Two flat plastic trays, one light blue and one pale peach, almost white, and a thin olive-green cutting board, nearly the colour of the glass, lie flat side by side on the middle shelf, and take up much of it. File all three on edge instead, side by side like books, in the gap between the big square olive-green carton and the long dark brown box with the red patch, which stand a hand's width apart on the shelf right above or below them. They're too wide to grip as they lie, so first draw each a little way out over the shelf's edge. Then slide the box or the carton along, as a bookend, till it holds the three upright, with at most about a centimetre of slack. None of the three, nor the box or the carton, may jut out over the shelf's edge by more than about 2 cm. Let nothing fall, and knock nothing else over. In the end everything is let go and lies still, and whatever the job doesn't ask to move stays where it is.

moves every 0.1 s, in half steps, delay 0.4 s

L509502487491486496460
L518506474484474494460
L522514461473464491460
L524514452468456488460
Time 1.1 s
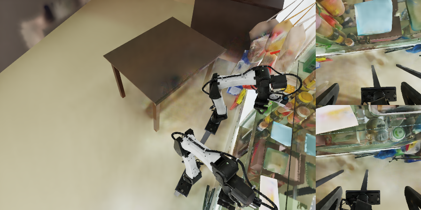C557 R583729274539589477449501414094 L656728391538589476447501415094

L525516448461452486464
L528514443458450484483
L531512440455448487500
L536506436453448488500
L541496431451448488500
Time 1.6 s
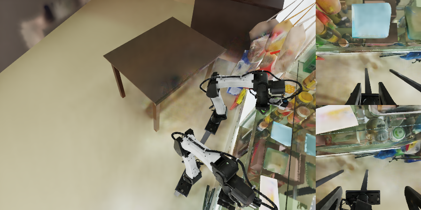C557 R583729274539589477449501414094 L656733384541587472457492410020

L544490428449448489500
L548480425447448488500
L549478422445450488500
L551480420444452491500
L552482417444454491500
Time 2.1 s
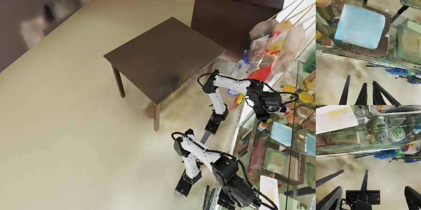C557 R583729274539589477449501414094 L657740373548581466476475406009

L550486418441456489500
L546488417441458487500
L542492418439460488500
L539492417437462490500
L537498415438462494500
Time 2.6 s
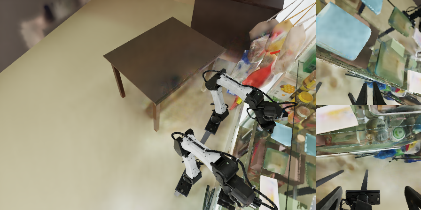C557 R583729274539589477449501414094 L663741356559569458498449414009

L535502416437464498500
L531492438449470497500
L531496440454472506500
L530498436456472514500
L524498446464478514500
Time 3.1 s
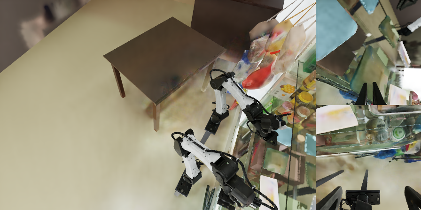C557 R583729274539589477449501414094 L666747340567556452512428432009

L532484442465478516500
L537462440465478516500
L542460435467480517500
L530470457475486513500
L525482470482490511500
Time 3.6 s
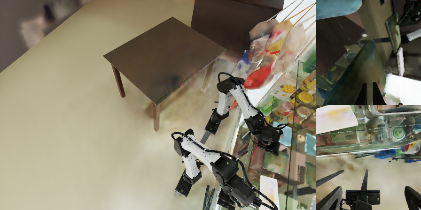C557 R583729274539589477449501414094 L670756330568556452529420448009

L525488479488492508500
L531490477491494506500
L530492479493494506500
L526490482493496504500
L522488483493496504500
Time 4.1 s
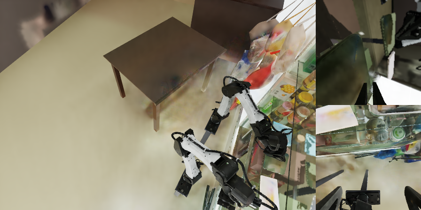C557 R583729274539589477449501414094 L675753321568555451539417461009

L521490486495496504500
L522488483495496504500
L521490486495496504500
L516492491
L511492495
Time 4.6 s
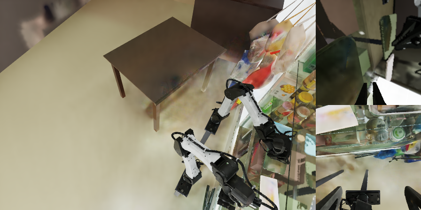C557 R583729274539589477449501414094 L679753318567556451543417464009

L509492495
L509490495
L509490495
L508492498
L504498499
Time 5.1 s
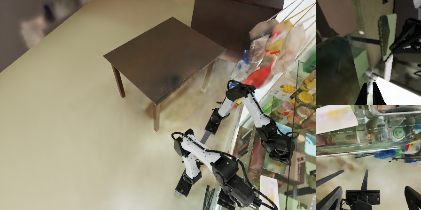C557 R583729274539589477449501414094 L681753316567556451544417465009

hold
hold
hold
hold
hold
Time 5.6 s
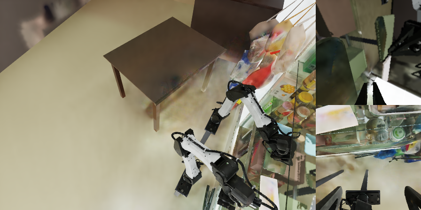C557 R583729274539589477449501414094 L682752316567555451545417467009

L504508499506500507500
L506520498512502513500
L514532496516500521500
L514544496519500524500
L507556502519500526500
L498562509519502526500
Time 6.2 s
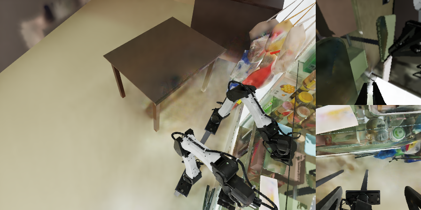C557 R583729274539589477449501414094 L682752315567557452546418466009

L485558523519502526500
L474548528519500526500
L458538534517500522500
L443542543518500522500
L431544550515502519500
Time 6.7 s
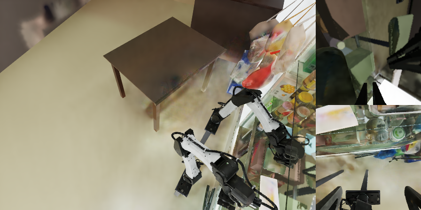C557 R583729274539589477449501414094 L686759314559569458556428459009

L417546562517502516500
L414546559516502514500
L421546551516502514500
L435544545516502512500
L446544544518500512500
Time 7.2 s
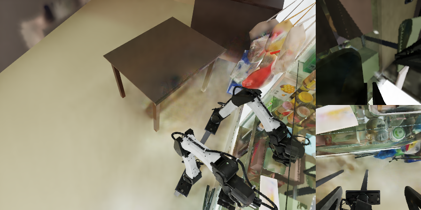C557 R583729274539589477449501414094 L683760317555573460560432459008

L469522517502500501500
L491498488490500492500
L496468493485500477500
L498436499486500462500
L476424517482498455500
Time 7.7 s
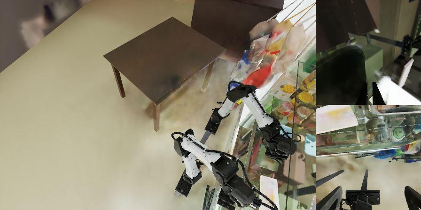C557 R583729274539589477449501414094 L675760320553574459561433459008

L458414528477498452500
L447426535478498456500
L466446526482496465500
L475460523488496472500
L477474523492494479500
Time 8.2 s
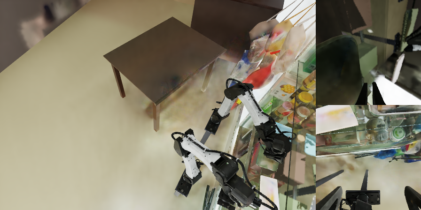C557 R583729274539589477449501414094 L671755320561564453553424464008

L470478525495496483500
L471478524494496485500
L478480525494496487500
L482488524495494489500
L483492521495496491500
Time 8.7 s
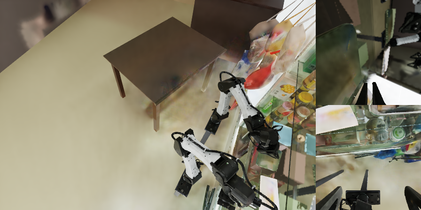C557 R583729274539589477449501414094 L663748324569551448541414470008

L483494521495496491500
L484494523495496491500
L483492521495494491500
L488494518496494493500
L494496516496494495500
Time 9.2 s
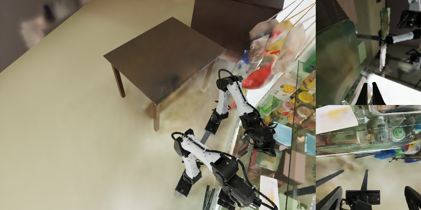C557 R583729274539589477449501414094 L659745325570547447537412471008

L498500515498496494500
L498500515498496494500
L498500515498496494500
L498500515499496496500
L497498511
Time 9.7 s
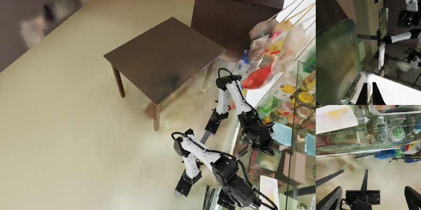C557 R583729274539589477449501414094 L657744326572545447536411472008

L499496504
hold
hold
hold
hold
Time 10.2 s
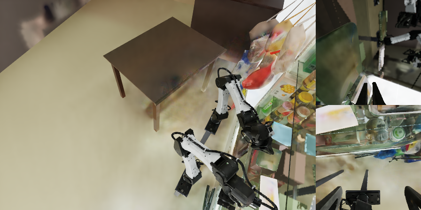C557 R583729274539589477449501414094 L656744328573544448535410473008

hold
hold
hold
L474494505492504492540
L449488512485506483540
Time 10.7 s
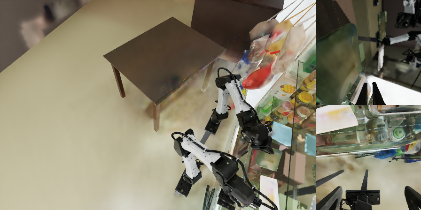C557 R583729274539589477449501414094 L656744328574544448535410473008

L427484512475510476522
L426472510465510472500
L439492506465506472500
L454510504467504472500
L470532504472504474500
L480538501474506480500
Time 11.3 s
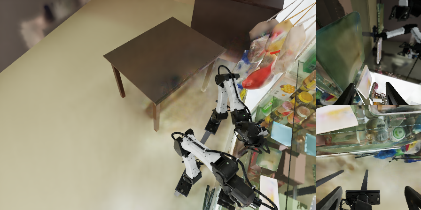C557 R583729274539589477449501414094 L646745330572535440527406478048

L491516496479504485500
L508502483481504484500
L524492475481502484500
L523496477488502485500
L525494479490504486500
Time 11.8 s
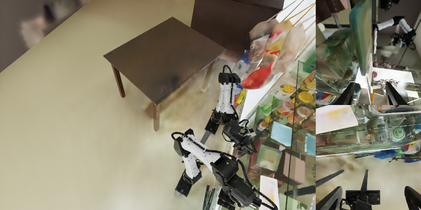C557 R583729274539589477449501414094 L636756332571517432513401490048

L520486476490506486500
L521494478494506487500
L515502479499506488500
L512502482499506490500
L510504485502506491500
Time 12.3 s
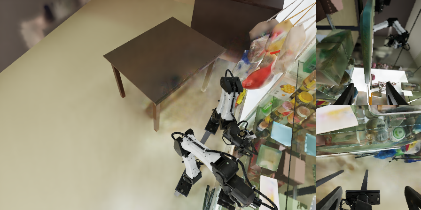C557 R583729274539589477449501414094 L640758330573507432507400498048

L509506487502506493500
L508508485504506493500
L510512485506506492500
L510514485506506492500
L505508486505506495500
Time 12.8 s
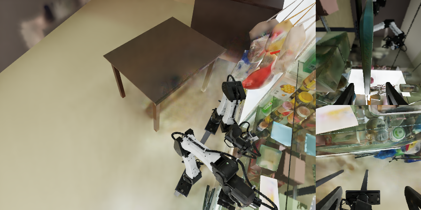C557 R583729274539589477449501414094 L644759328574502433503400500048

L501504487505506495500
L499500488505506495500
L499502490505506495500
L499504490507506496500
L499506488507506496500
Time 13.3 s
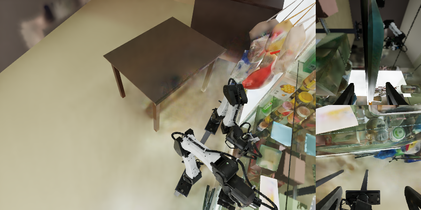C557 R583729274539589477449501414094 L646760327575501434502400501048

L499506490505506496500
L500506492506504498500
L500500494
L499496496
L501496498
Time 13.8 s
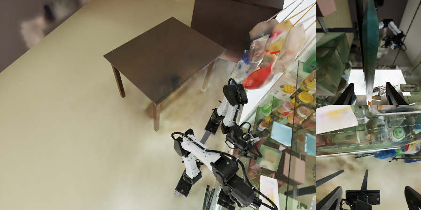C557 R583729274539589477449501414094 L646760326574500433500400500048

L502496499
L501496498
hold
hold
hold
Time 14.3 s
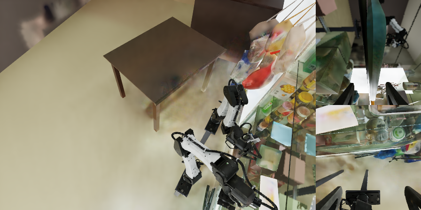C557 R583729274539589477449501414094 L646761326573501431500400498048

hold
hold
hold
hold
hold
hold
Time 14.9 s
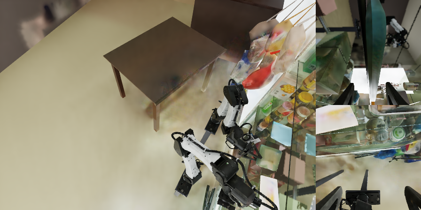C557 R583729274539589477449501414094 L646761325573502431500400497048

hold
L501500502498500501460
L501500502498500501460
L500500500498500501472
L501500502498500501494
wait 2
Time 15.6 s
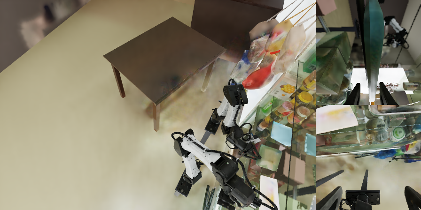C557 R583729274539589477449501414094 L646761325573501431500400498029

hold
L487492520506492498499
L475484536514486496499
L447480541518486491499
L431490542523488487499
L431510537531488483499
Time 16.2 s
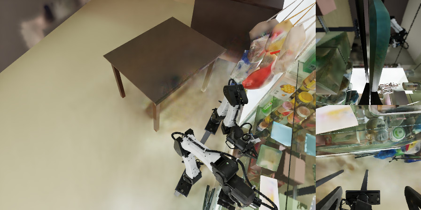C557 R583729274539589477449501414094 L646761325573501431500400498002

L436534532542488478499
L439548527546488473499
L456548520543490476499
L465566516546490473499
L470574512548490472499
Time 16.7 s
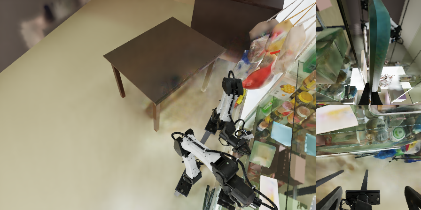C557 R583729274539589477449501414094 L632754329573500432496400496002

L478564510541492476499
L481564507539494477499
L489570505541492476499
L491562505537494477499
L496562501539496477499
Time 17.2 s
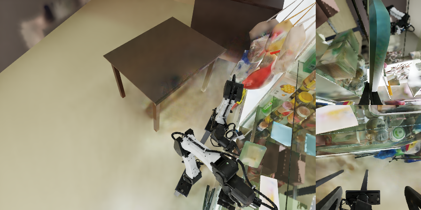C557 R583729274539589477449501414094 L623763330574506433485404475002

L502562499541494476499
L502552499535494478499
L508550498537494477499
L513546501537494477499
L516548500541494476499
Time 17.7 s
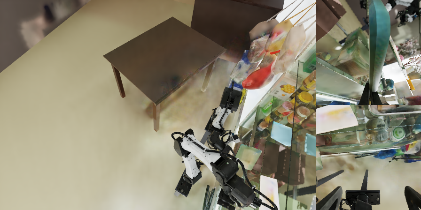C557 R583729274539589477449501414094 L619776329575513435475415454002

L518544499540494479499
L516538500536496480499
L515534500533498483499
L515532500529498484499
L513528501527498486499
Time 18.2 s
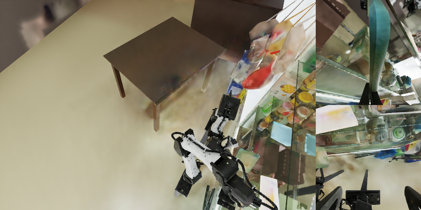C557 R583729274539589477449501414094 L620785327577517438469426440002

L512528499525498487499
L510526499525498487499
L511526503523496487499
L508520506520498488499
L506516509518498489499
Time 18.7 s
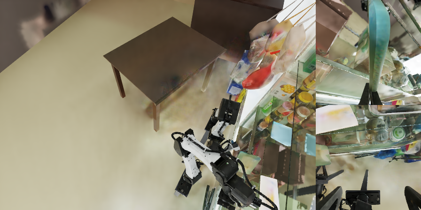C557 R583729274539589477449501414094 L622789325578520441466435432002

L507514511516498489499
L507512511514498490499
L507512511514498490499
L505508509511496493499
L504504507507496494499
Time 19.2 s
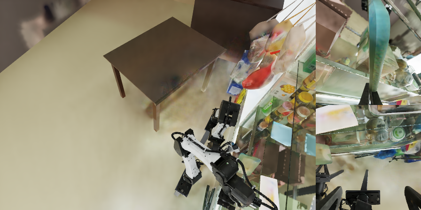C557 R583729274539589477449501414094 L623791324579521442465439429002

L504500507503496495499
L504498505
L503498503
hold
hold
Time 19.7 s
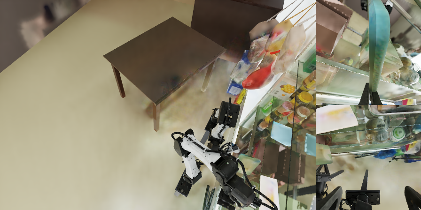C557 R583729274539589477449501414094 L623793325579522443463444426002

hold
hold
hold
hold
L508512490514502496499
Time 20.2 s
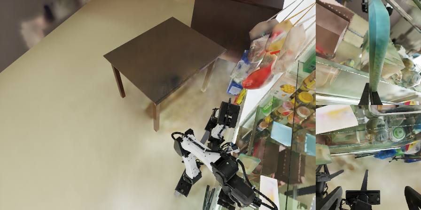C557 R583729274539589477449501414094 L624793326581521445463445425002

L516526481531502492499
L529540471544502488499
L535550468555504487499
L539560469561506487499
L537564467563508489499
L539566467564510491499
L539568469564512493499
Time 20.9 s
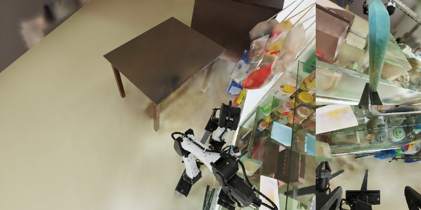C557 R583729274539589477449501414094 L627795322583523449463455419002

L539566469562512493499
L535560470559512494499
L524550475547512497499
L518540476535510501499
L516536481524508504499
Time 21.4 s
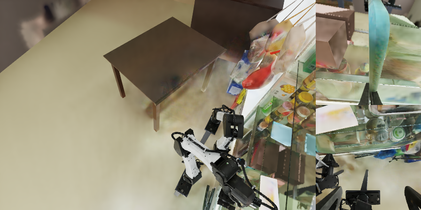C557 R583729274539589477449501414094 L637805316586531459461488409002

L514532482516506504499
L512528484512504505499
L508524483509504504499
L505516486505504505499
L503516487504504505499
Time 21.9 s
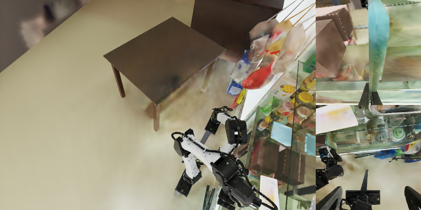C557 R583729274539589477449501414094 L643813311586537464458510410002

L501518487504504505499
L502522483502502506499
L500520485502502506499
L499516490502502506499
L499512496502502506499
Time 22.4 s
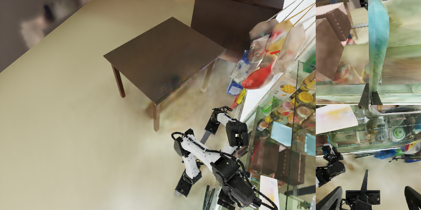C557 R583729274539589477449501414094 L644815309586538465458513410002

L499512498502502506499
L499512498502502506499
L499512498502502506499
L499510498
L498506499
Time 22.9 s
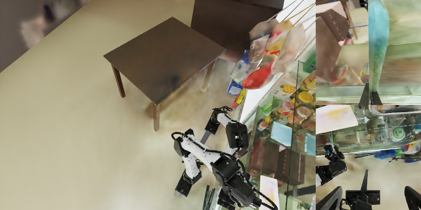C557 R583729274539589477449501414094 L645816307586538465458513410002

hold
hold
hold
hold
hold
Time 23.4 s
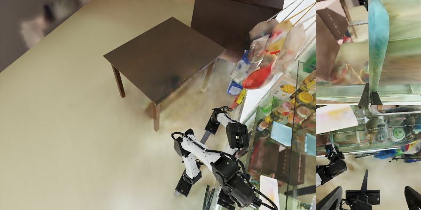C557 R583729274539589477449501414094 L645818307585540465457514411002

hold
hold
R500500500500500500460 L500498500500500500531
R500500500500500500460 L500498500500500500531
R500500500500500500460 L500498500500500500521
